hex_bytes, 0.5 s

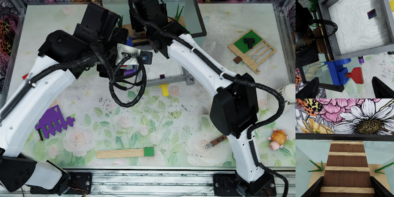R -15 647 555, -16 51 85, 98 -1 19, 72. L -78 595 355, 34 83 44, -12 51 -85, 87. Camera 844, -1 94 34, 100 2 0

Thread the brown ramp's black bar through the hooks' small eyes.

7F986A80D800800800ACB800800800800800800132
